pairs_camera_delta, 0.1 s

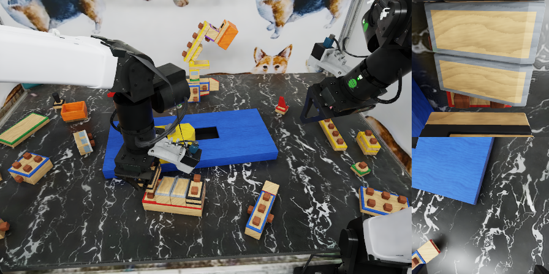R 236 -45 542, -30 43 85, 90 -17 41, 79. L -121 78 545, -2 75 67, -15 66 -74, 64. Camera 505, 0 -74 -67

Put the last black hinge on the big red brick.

R: grip=+1 | L: position x=-3 y=+9 z=+7 rotation rx=-0.2 ry=-0.5 rz=-0.7 grip=-40
